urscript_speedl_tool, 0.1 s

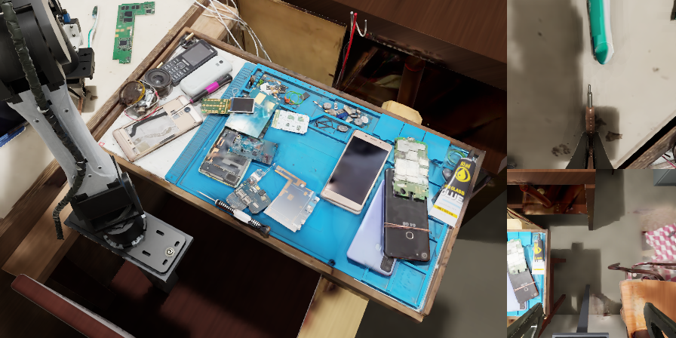R 495 401 178, 24 87 43, 88 0 -48, 93. L -340 686 531, -1 100 4, 100 1 10, 7. Camera 709, 0 88 47, 100 0 0

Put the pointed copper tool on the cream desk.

speedl(in_tool([0.000, 0.000, 0.000, 0.00, 0.00, 0.00]), a=5) # right
rq_move(0) # right
speedl(in_tool([0.003, 0.003, 0.001, 0.01, 0.03, 0.04]), a=5) # left
rq_move(189) # left
